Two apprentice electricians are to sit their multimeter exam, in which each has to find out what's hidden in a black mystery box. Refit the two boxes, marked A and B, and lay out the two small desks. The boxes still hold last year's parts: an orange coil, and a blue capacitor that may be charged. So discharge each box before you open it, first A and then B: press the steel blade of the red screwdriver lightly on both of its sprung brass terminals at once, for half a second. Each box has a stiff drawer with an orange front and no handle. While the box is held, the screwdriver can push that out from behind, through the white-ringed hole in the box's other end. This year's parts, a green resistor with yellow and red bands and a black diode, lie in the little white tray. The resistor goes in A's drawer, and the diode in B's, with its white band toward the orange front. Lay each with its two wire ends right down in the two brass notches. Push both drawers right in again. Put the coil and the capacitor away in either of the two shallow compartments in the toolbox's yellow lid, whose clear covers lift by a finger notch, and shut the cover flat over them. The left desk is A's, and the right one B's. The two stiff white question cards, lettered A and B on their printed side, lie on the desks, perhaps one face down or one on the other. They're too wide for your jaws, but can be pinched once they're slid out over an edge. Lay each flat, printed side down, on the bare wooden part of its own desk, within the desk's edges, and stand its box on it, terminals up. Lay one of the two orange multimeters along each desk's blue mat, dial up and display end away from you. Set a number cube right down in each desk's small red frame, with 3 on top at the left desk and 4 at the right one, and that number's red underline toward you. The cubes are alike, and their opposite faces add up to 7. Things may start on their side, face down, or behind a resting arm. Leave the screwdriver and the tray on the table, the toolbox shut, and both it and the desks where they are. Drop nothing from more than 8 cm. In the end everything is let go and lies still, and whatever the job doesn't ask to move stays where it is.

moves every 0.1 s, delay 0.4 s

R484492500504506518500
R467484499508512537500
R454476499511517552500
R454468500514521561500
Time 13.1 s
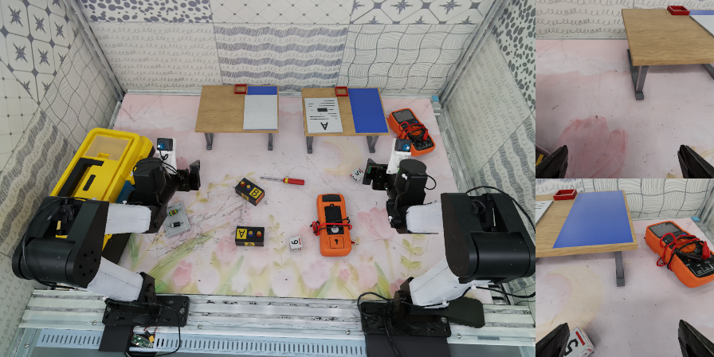C558 R582695384506541591600502492093 L438692384512542590599496488093

R459462502516526565500
R462460503516528567500
R461462509516529569500
R461464515516530570500
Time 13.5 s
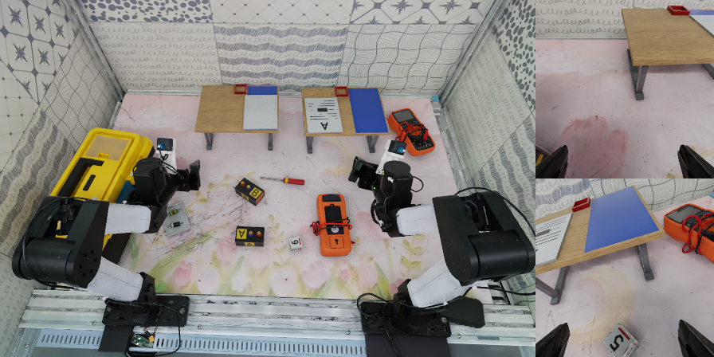C558 R567693383499538592592537485093 L438692384512542590599496488093

R463477528515527562500
R466488535513525555500
R480501544510519538500
R489507547508514525500
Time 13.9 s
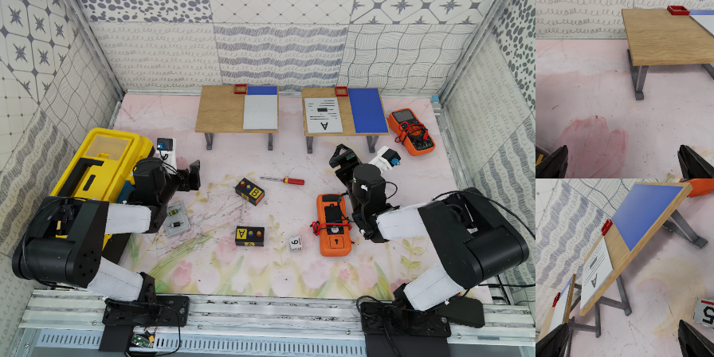C558 R549685385501526597548584477093 L438692384512542590599496488093

R498509546506509514500
R502509545504506508500
R504509541504504505500
R501511538503502503500
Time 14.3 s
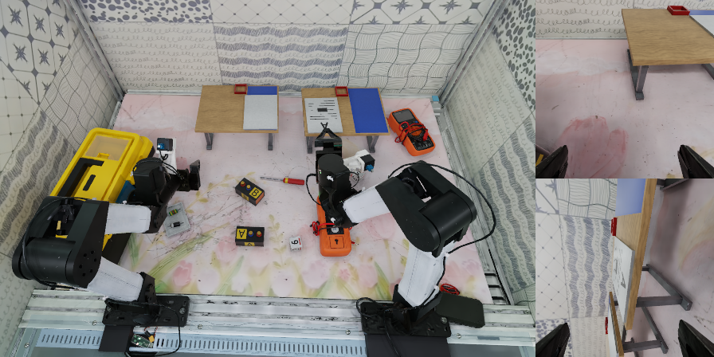C558 R538686398509519598507598480093 L438692384512542590599496488093

R498515528
R498517520
R499510512
R500503507
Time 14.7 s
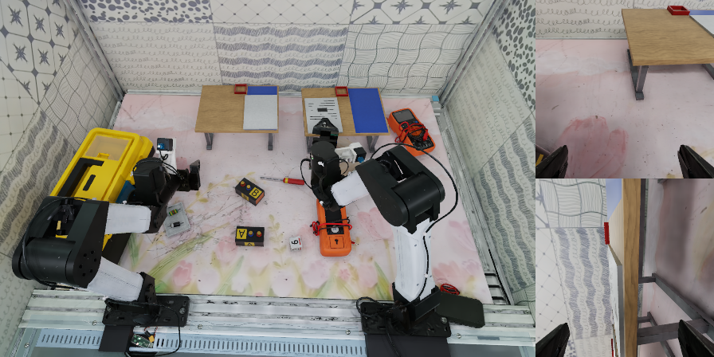C558 R539692412514517598500599483093 L438692384512542590599496488093

R500496506503500502500
R500495505503500502500
R500496505503500502500
R500497505
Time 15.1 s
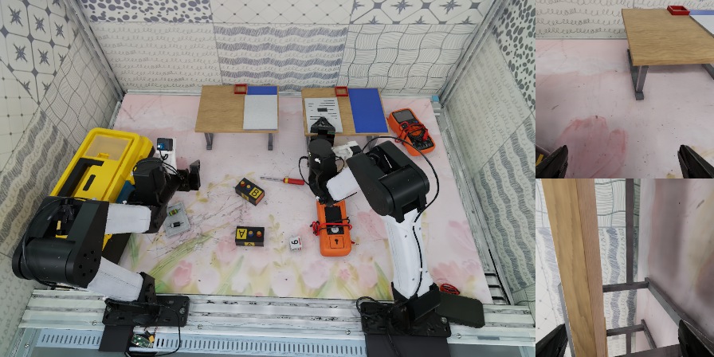C558 R539696415514518597501598481093 L438692384512542590599496488093

R501498504
R501499503
R501500501
hold
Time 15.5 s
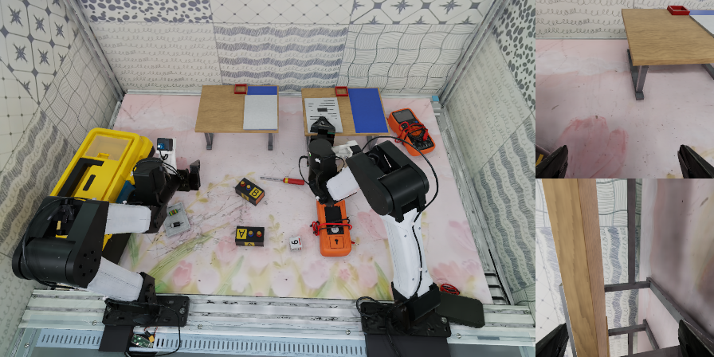C558 R539695415513516598500599484093 L438692384512542590599496488093

hold
hold
R500501500499500499460
R500501500499500499460
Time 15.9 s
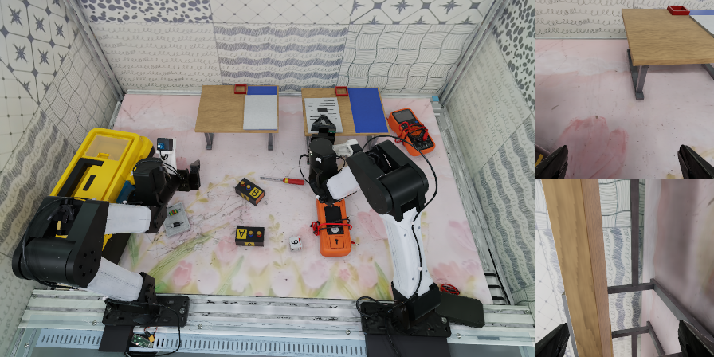C558 R539695416514515598499599485093 L438692384512542590599496488093

R500501500499500499470
R500501500499500499490
R500501499499500499495
R500504498
R500504498
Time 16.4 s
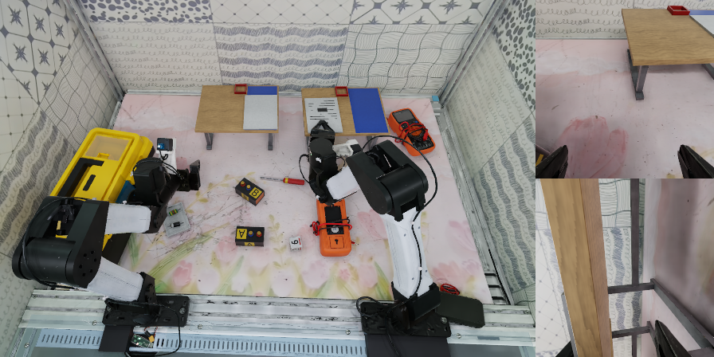C558 R539694416514515598498599485047 L438692384512542590599496488093

R500504498
R500504499
R500504499
R499504491
R498504484
R499504478
R500504474
R500504473
R501504473
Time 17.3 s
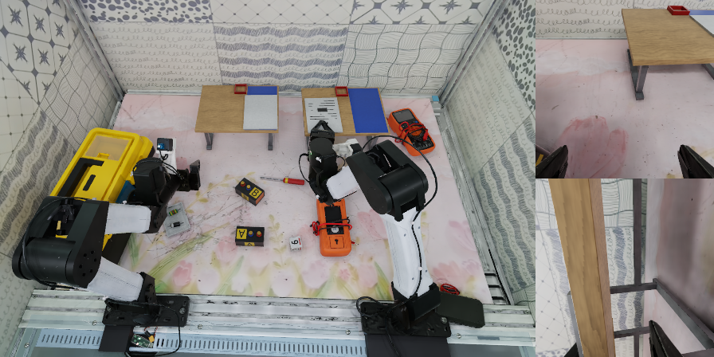C558 R539694416514514598498599486044 L438692384512542590599496488093

R501504480
R501504487
R501504492
R501504492
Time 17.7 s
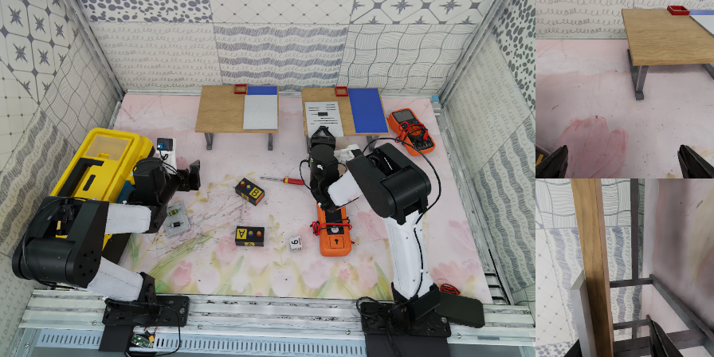C558 R539694409513514598499599486045 L438692384512542590599496488093

R502504492
R501504494
R501504496
R501504497
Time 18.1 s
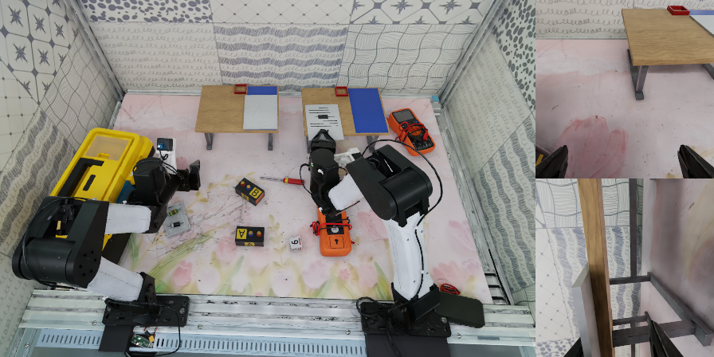C558 R539694408513514598499599486045 L438692384512542590599496488093

R501504498
R501504498
R501503499
R501503499
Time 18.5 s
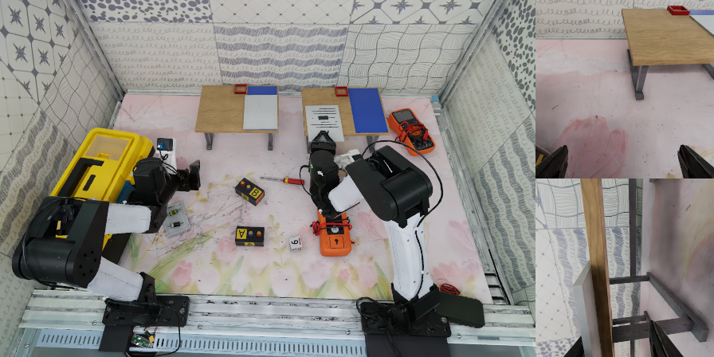C558 R539694406514514598499599486045 L438692384512542590599496488093

R501503499
R501503500
R501503500
R501503500
R501503500
